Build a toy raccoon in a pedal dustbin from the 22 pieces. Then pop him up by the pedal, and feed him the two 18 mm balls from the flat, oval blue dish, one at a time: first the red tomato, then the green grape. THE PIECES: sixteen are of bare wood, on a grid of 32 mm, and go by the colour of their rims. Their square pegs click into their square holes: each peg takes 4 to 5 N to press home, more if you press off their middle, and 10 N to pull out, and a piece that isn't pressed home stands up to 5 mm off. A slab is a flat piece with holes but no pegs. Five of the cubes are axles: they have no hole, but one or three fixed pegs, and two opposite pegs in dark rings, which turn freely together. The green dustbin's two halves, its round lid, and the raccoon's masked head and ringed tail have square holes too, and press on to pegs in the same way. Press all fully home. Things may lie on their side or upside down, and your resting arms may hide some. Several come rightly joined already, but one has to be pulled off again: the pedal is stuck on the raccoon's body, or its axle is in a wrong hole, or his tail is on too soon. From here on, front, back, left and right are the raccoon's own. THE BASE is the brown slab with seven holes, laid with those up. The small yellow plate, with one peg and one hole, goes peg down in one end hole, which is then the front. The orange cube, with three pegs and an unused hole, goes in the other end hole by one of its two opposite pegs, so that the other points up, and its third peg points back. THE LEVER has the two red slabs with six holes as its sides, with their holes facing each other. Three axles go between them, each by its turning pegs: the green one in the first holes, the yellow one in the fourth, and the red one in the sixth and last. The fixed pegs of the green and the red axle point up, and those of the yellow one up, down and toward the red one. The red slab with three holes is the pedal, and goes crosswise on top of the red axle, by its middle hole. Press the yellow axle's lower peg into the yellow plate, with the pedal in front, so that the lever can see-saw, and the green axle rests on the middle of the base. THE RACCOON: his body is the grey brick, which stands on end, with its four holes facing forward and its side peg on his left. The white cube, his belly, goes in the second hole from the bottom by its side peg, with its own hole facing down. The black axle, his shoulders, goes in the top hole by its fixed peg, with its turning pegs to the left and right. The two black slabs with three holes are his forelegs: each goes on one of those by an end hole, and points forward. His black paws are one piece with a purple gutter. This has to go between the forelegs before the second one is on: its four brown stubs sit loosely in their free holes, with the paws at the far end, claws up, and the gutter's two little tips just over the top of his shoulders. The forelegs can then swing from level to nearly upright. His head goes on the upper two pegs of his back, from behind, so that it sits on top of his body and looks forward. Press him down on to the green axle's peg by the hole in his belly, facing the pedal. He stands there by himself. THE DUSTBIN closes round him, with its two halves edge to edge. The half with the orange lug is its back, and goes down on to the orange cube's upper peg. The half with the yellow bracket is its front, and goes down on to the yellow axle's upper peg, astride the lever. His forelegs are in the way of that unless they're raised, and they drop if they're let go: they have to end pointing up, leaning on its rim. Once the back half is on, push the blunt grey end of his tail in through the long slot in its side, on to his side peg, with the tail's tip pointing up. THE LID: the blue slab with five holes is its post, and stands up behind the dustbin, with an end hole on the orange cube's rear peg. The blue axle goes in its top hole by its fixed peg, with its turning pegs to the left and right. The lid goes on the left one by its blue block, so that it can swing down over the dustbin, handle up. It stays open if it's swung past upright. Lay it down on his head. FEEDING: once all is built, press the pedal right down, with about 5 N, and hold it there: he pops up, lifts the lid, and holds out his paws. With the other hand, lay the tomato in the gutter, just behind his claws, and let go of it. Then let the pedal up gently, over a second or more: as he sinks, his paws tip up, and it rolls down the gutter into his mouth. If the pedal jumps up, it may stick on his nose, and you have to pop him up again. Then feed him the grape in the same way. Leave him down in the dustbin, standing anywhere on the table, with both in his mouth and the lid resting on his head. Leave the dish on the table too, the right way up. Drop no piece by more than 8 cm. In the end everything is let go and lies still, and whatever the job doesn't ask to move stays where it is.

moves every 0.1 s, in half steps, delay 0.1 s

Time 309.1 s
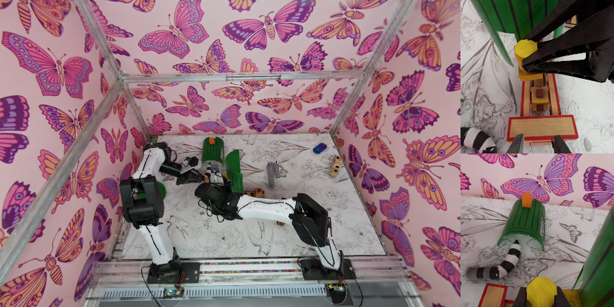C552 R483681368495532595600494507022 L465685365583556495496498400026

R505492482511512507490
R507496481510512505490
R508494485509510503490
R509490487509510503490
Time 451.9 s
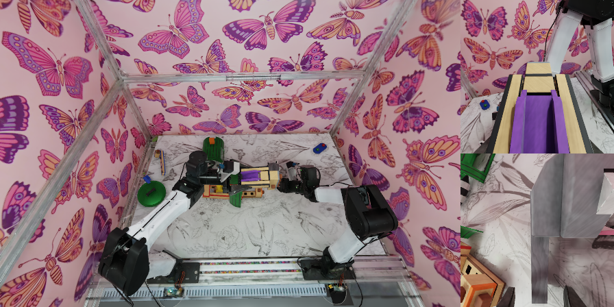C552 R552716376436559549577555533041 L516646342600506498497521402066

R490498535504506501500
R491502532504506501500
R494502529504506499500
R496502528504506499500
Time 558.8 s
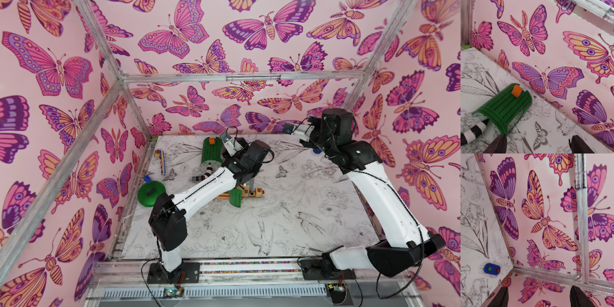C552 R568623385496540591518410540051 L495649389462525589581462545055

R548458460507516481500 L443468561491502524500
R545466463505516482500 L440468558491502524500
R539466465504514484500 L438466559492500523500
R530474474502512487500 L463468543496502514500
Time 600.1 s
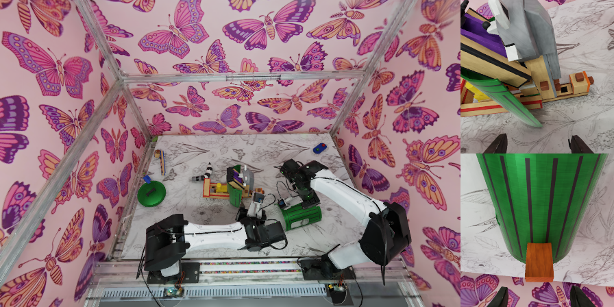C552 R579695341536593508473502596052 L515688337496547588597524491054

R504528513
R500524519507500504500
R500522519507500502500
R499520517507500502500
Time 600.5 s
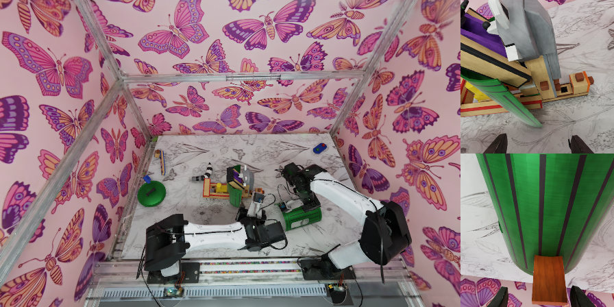C552 R581700340537593507474503596052 L515688337496547588597524491054

R497514518507500502500
R500516515
R501516516
R502520514
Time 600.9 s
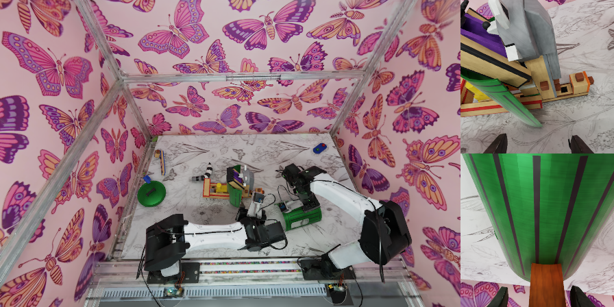C552 R581702341536593508474502596052 L515688337496547588597524491054

R500514515
R500510515
R498504515
R498504513
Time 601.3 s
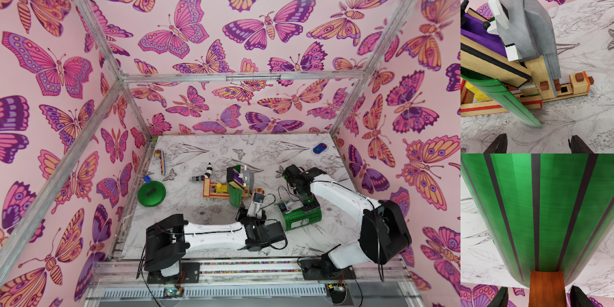C552 R582704341536593508474502597052 L515688337496547588597524491054

R497504511
R497504511
R499504509
R499502509
R499502509
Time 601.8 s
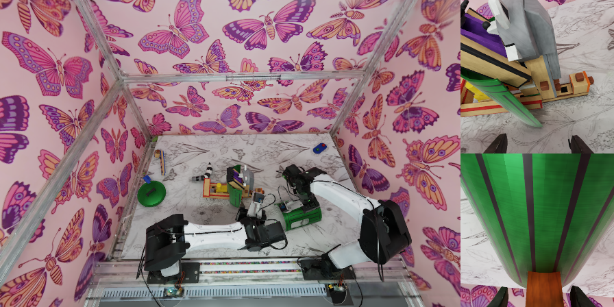C552 R582704341536593508474501597052 L515688337496547588597524491054

R499502509
R498502507
R500500506
R500500506
R500500506
R500500506
R500500506
R500500506
R500500506
R499500504
hold
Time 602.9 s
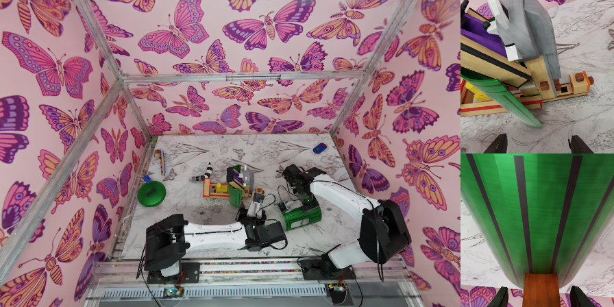C552 R582705342536593509474501597052 L515688337496547588597524491054

hold
hold
R501500502500500500460
R501500502500500500460
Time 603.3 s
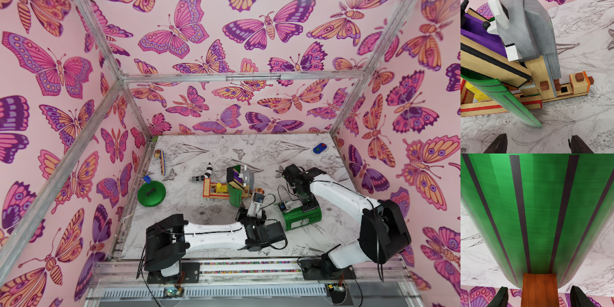C552 R582705342536593509474500597043 L515688337496547588597524491054

R501500502500500500467
R501500502500500500473
R500500500500500500473
R500498500500500500473
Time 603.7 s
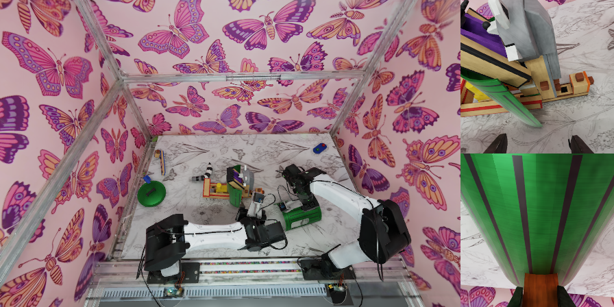C552 R582705342536593509474500596028 L515688337496547588597524491054

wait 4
R501474502
R499450502501502502490
R496424501501510510490
R494406500502516520490
R493422492503524530490
R490440482503530539490
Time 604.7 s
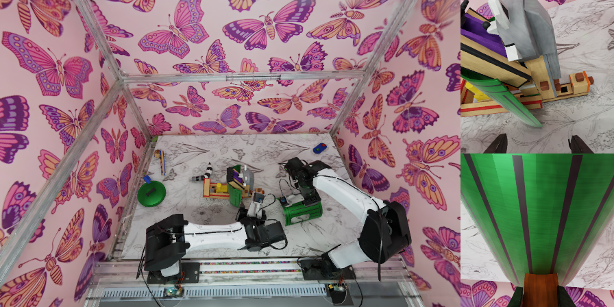C552 R581696345532594509478498598028 L515688337496547588597524491054

R485456479505532543490
R477462486506532546490
R470464497509532550490
R466462504512532553490
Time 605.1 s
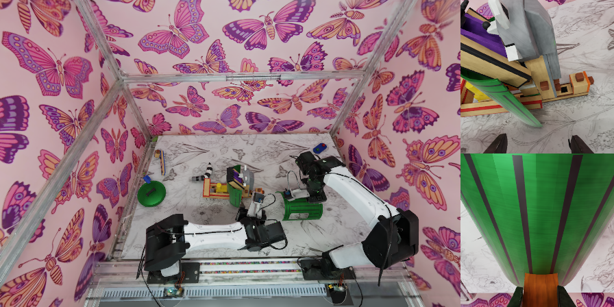C552 R582692343517598505494496600028 L515688337496547588597524491054

R459460510514530554490
R455456518518530557490
R444458528517524562490
R437458534515520564490
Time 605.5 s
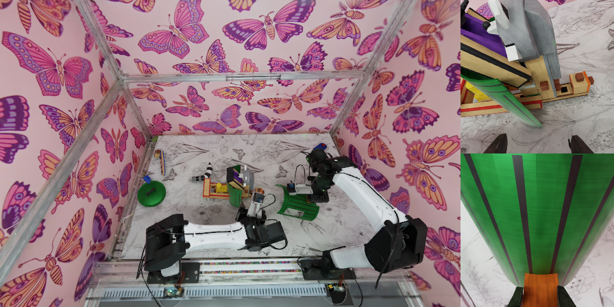C552 R580690342498600505512496599028 L515688337496547588597524491054

R426466539512508565490
R416470547510500568490
R411478552508492569490
R408482555508486569490
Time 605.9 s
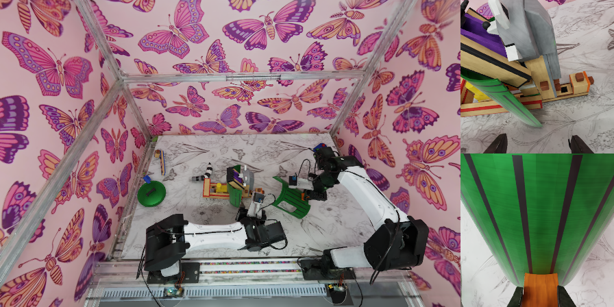C552 R575689345477597506520499598028 L515688337496547588597524491054

R409480557511482570490
R408476555513480571490
R412472554513480571490
R414468553514482573490
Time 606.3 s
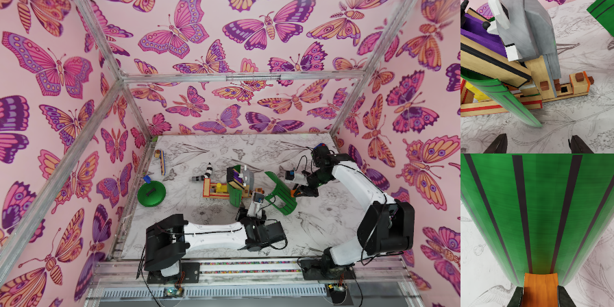C552 R565693351451587500513507599028 L515688337496547588597524491054

R420462552516484573490
R426456552518486572490
R434452550519488569490
R437450548519490568490
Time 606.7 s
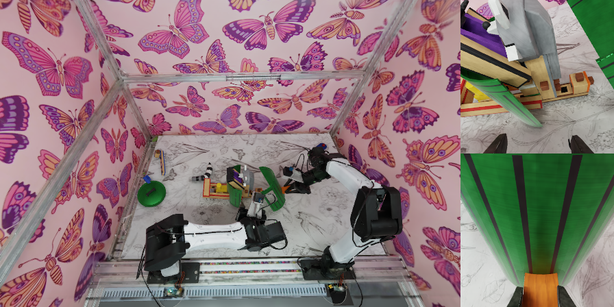C552 R558696356433574497506510599028 L515688337496547588597524491054

R440450543520492565490
R439448540519492561490
R437448534518494557490
R437452526515494550490
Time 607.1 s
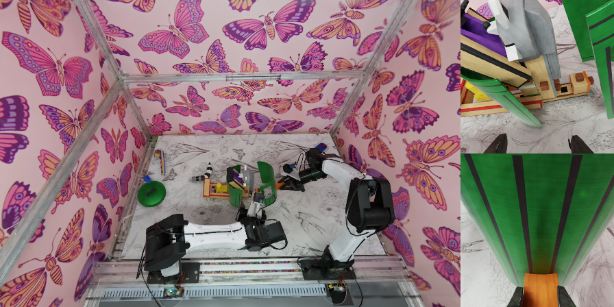C552 R551696362418557497501506600028 L515688337496547588597524491054

R445454517513496542490
R444460507507494536490
R448462501503496530490
R453462502502496529490
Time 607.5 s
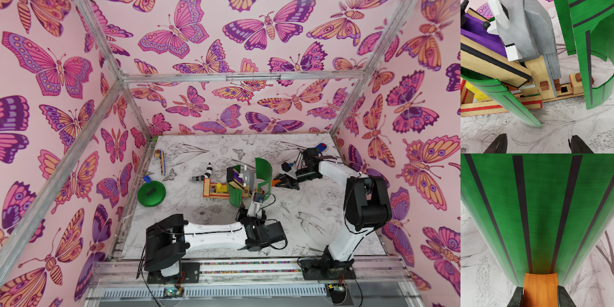C552 R546695364412548499500501600028 L515688337496547588597524491054

R456464499502496527490
R462462499503496524490
R464460498503496524490
R463460497503494524490
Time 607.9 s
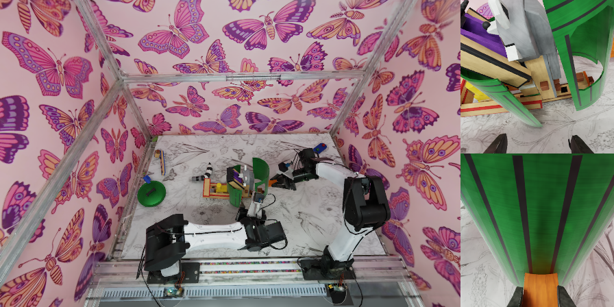C552 R543696365412547500501502600028 L515688337496547588597524491054

R461458495503494524490
R465456494503494522490
R470458492503494522490
R475456493503494522490
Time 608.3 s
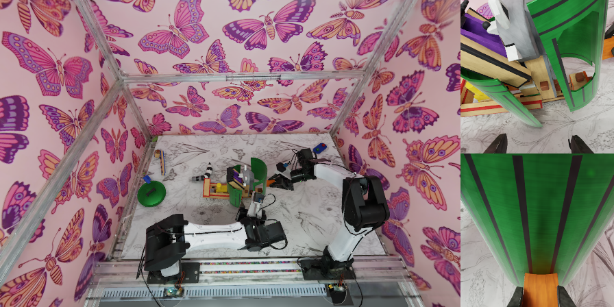C552 R541697365411546500501503600028 L515688337496547588597524491054

R477456494505494522490
R477456492505492522490
R479456492505492522490
R479456492505492522490
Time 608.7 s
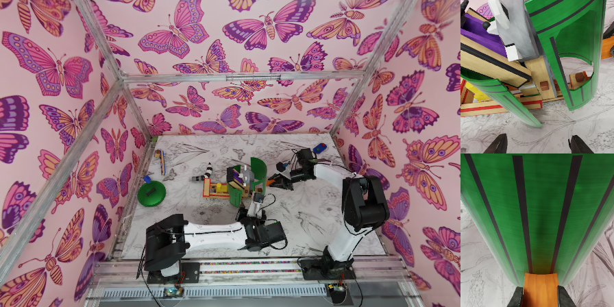C552 R541697365411546500501503600028 L515688337496547588597524491054

R479456492505492522490
R479456492505492522490
R479456492505492522490
R479458492504494520490
R481460493504494520490
R481460493505494517490
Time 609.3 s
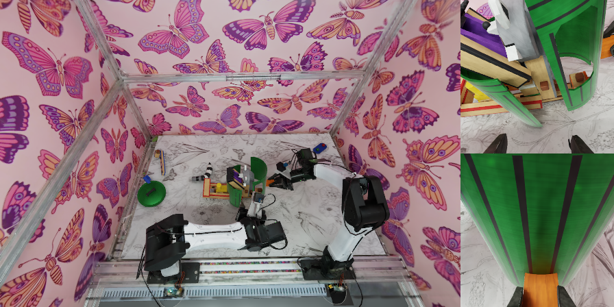C552 R540696365410545500501503600028 L515688337496547588597524491054

R481460493505494517490
R483462493505494517490
R483462493505494517490
R483462493503494518490
R483462493503494518490
R483462493505494517490
R483462493505494517490
R483462493505494517490
R483462493505494517490
R483462493505494517490
R486464494505494515490
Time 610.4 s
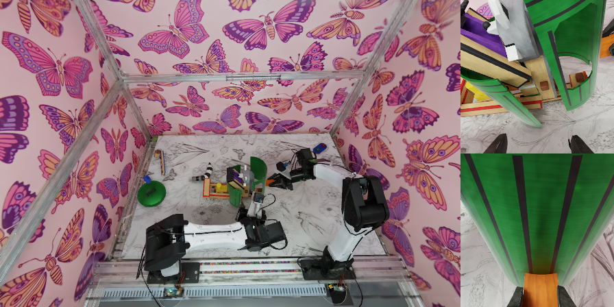C552 R540695365410543499500502600028 L515688337496547588597524491054

R488470495504496513490
R493476498503498510490
R496482499502498506490
R497486497
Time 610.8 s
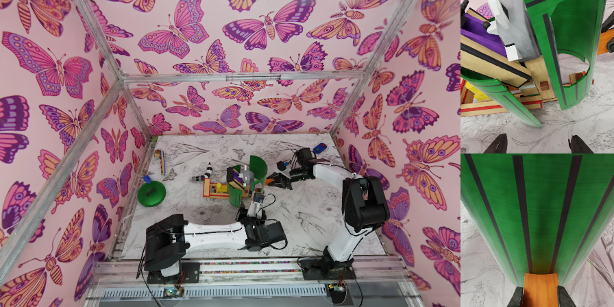C552 R538693365408539498499501600028 L515688337496547588597524491054

R497486497
R497486497
R497486497
R498486499
R498486499
R499488498
R499488498
R499488498
R499488498
R499488498
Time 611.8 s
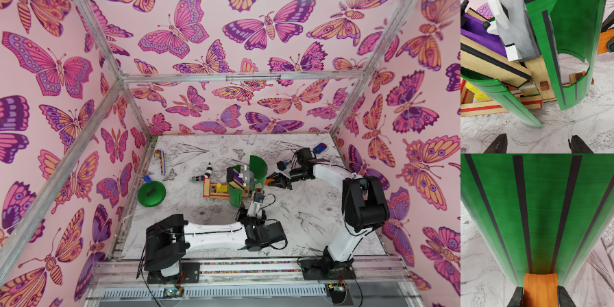C552 R538693364408538498498501600028 L515688337496547588597524491054

R498490501
R498492501
R499496502
R499496502
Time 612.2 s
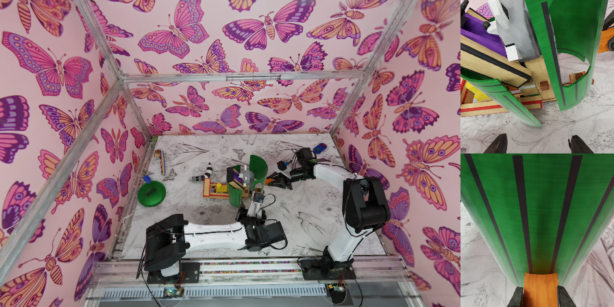C552 R538692364407538497498502600028 L515688337496547588597524491054

R499498502
R488500502
R475504501
R465508500502502501490
R463514501
R466518504502506499490
R468516512504506499490
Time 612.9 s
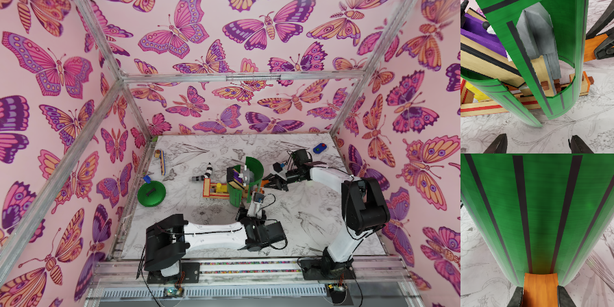C552 R533692362407536496496502600028 L515688337496547588597524491054

R477526515506508498490
R489534518507508496490
R498534520507508496490
R500534521506508494490
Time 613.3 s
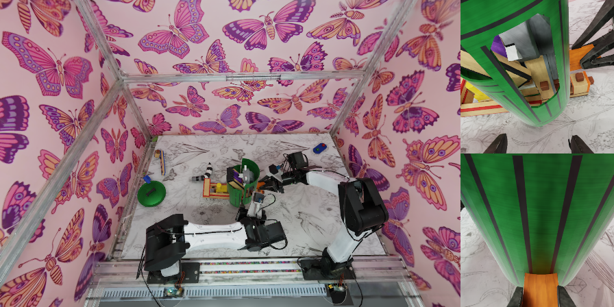C552 R529694361406534495496502600028 L515688337496547588597524491054

R502538520505506494490
R503546516502506493490
R503548516501506491490
R504554513500506492490
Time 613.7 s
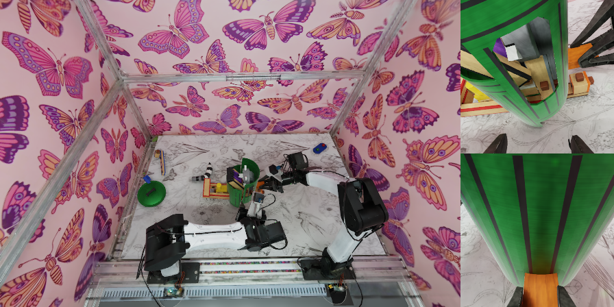C552 R528694362406533497496500600028 L515688337496547588597524491054

R504556513500506492490
R504554513500506492490
R504548513500506492490
R502542514500506492490
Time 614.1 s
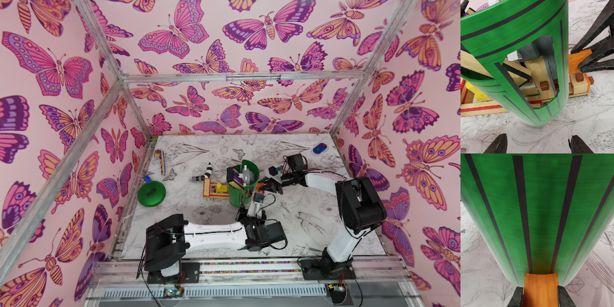C552 R528697361406534497496500600028 L515688337496547588597524491054

R502538514500506492490
R504540513500506492490
R504540513500506492490
R504540511498506492490
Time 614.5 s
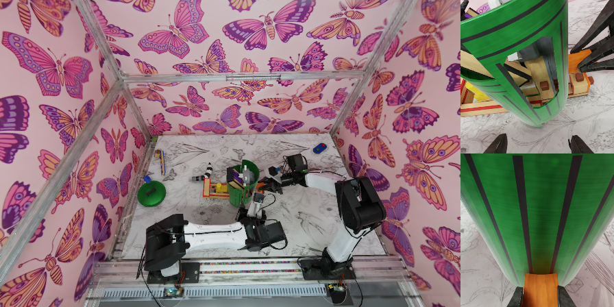C552 R528697362406533497496499600028 L515688337496547588597524491054

R504540511498506492490
R504540511497506490490
R504540511497506490490
R504540511497506490490
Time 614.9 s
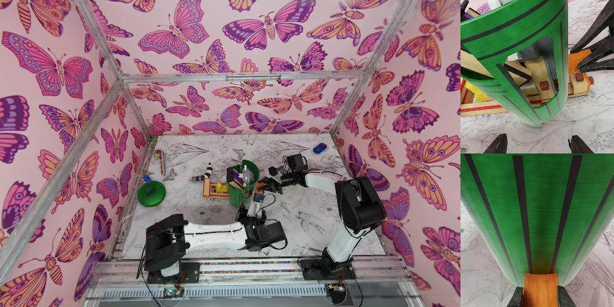C552 R528697362406533497497499600028 L515688337496547588597524491054

R504540511497506490490
R504540511497506490490
R504540511497506490490
R503534510498506492490
R502522508501504496490
R502508506
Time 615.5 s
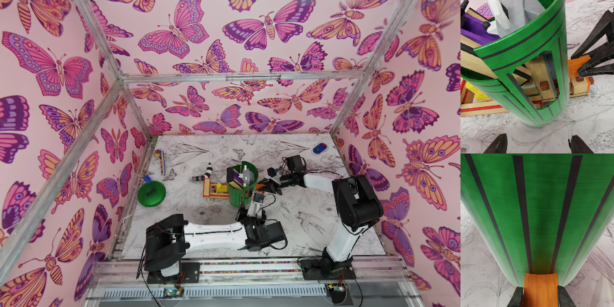C552 R529701363407536498498501600028 L515688337496547588597524491054

R500502506
R501500504
hold
hold
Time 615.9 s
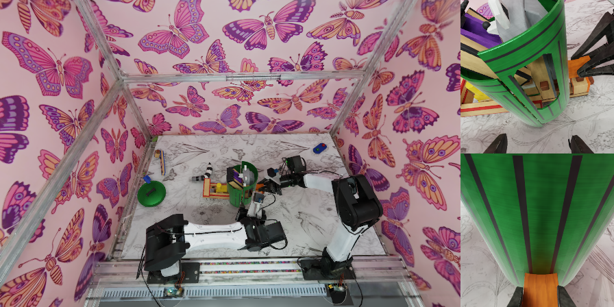C552 R529702363407537499499500600028 L515688337496547588597524491054

R499506502
R497510503499502498490
R494514502
R494514502
R496510501
R499506502
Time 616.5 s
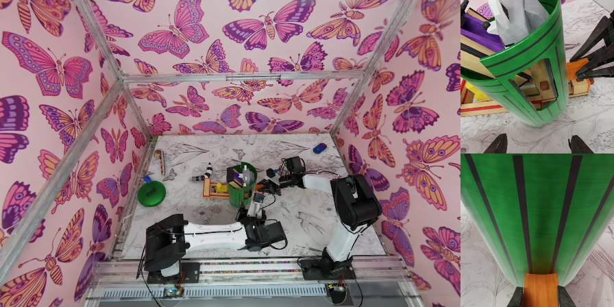C552 R528703363407537499499501600028 L515688337496547588597524491054

hold
hold
hold
R498500501
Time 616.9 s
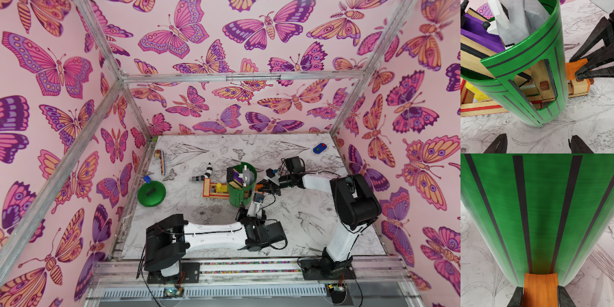C552 R528703363407537499499500600028 L515688337496547588597524491054

R499498502
R498500501
R498506501
R498510501
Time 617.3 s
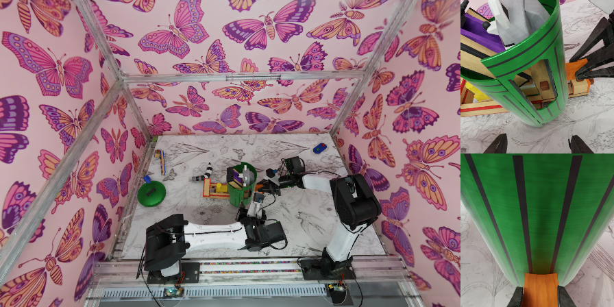C552 R528704363407537500500500600028 L515688337496547588597524491054

R500514500498498501490
R499514498
R500512500
R500508500502498499490
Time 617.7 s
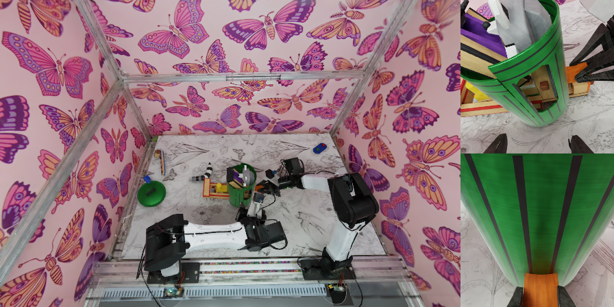C552 R528706363407538499500502600028 L515688337496547588597524491054

R500508500
R499512498
R499514498502496499490
R499512498
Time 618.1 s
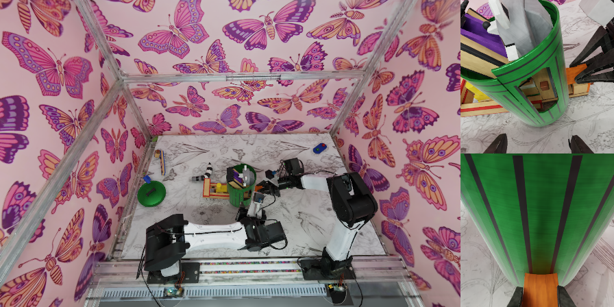C552 R528707363407538499499502600028 L515688337496547588597524491054

R501508498
R502506499
R502504499
R500504500
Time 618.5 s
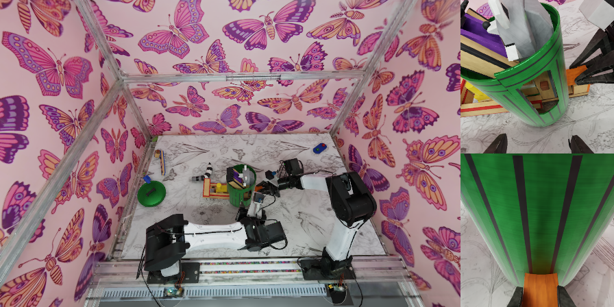C552 R528708363407537498499502600028 L515688337496547588597524491054

R502504499
R502504499
R502504499
R500504500
R500504500
R502504499
R502504499
R502504499
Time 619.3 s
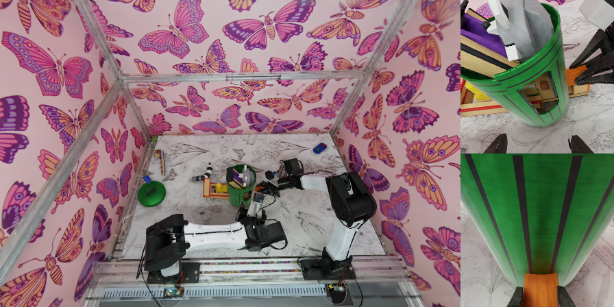C552 R528708363407537498498501600028 L515688337496547588597524491054

R502504499
R500504500
R500504500
R502504499
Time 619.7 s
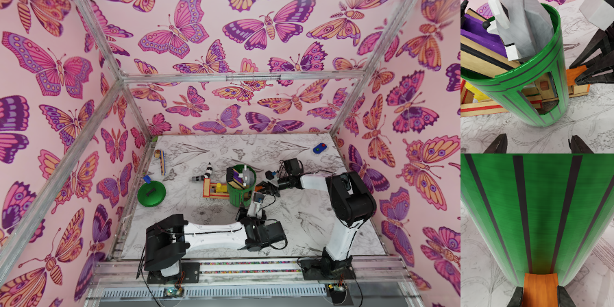C552 R528708363407537498498501600028 L515688337496547588597524491054

R502504499
R500504500
R502504499
R502504499
R500504500
R500504500
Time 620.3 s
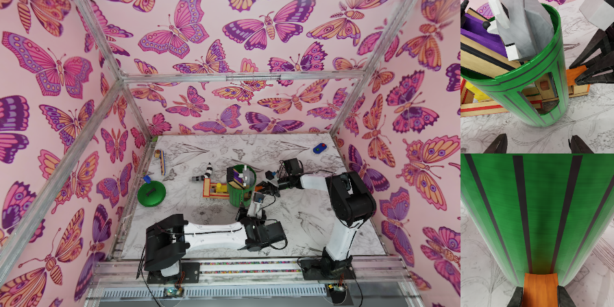C552 R528708363407537498498500600028 L515688337496547588597524491054

R502504499
R502504499
R500504500
R502504499
R503514497494504495490
R505524496494504494490
R508536493491506490490
R512546490488508487490
R515556487485510484490
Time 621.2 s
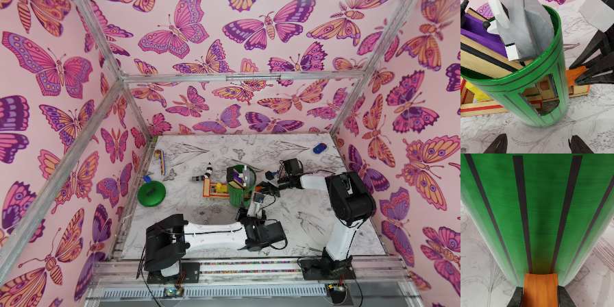C552 R528708363407537497497500600028 L515688337496547588597524491054

R518560484482512482490
R522570483479514479490
R528578481475514474490
R528576481478514475490
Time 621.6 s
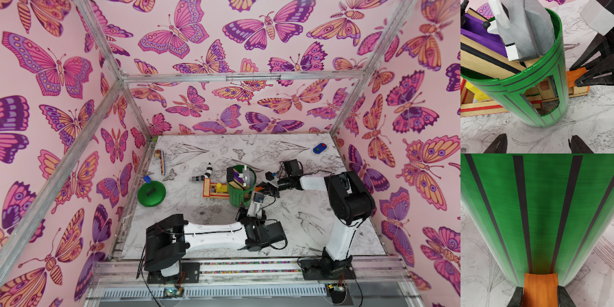C552 R528709363407537498498500600028 L515688337496547588597524491054

R526574482478512475490
R526574482478512475490
R525574480477512473490
R519554488484510482490
R513534494490508488490
R510518497494506494490
R504506501498504499490
R505502503
R503498503500504500490
R503498503
R503500503
R503500503
R503500503
R503500503
R503500503
R503500503
R503500503
R503500503
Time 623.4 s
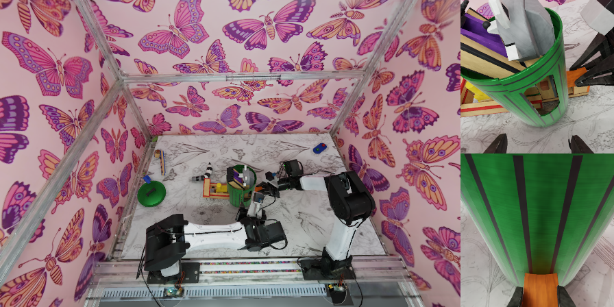C552 R528709363407536498498500600028 L515688337496547588597524491054

R503500503
R503500503
R503500503
L502478512503494491500
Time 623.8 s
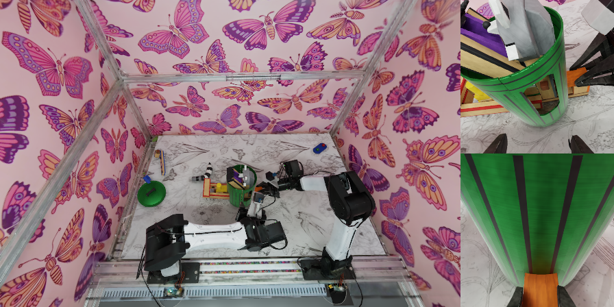C552 R528709363407536499499500600028 L515688337496547588597524491054

L501454525505488484500
L503420537510482472500
L502392547514476462500
L492378549518474457500
L483368547520472454500
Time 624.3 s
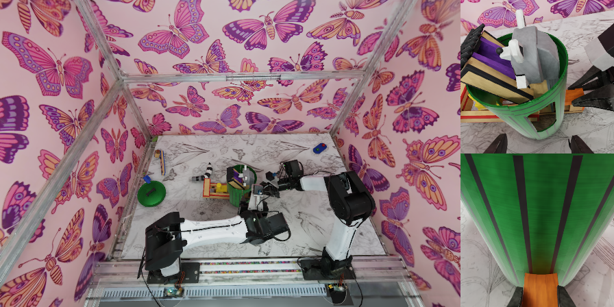C552 R528709363407536499499500600028 L517679342495544589599513499054

L472364544520472454500
L465362544520470454500
L456366541520472454500
L449368539520472456500
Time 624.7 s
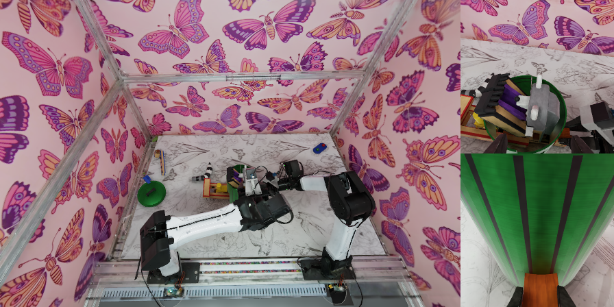C552 R528709363407536499499500600028 L515660350492538592599490513054

L441374539520470456500
L437374540520470454500
L438400550512472457500
L438424557505476461500
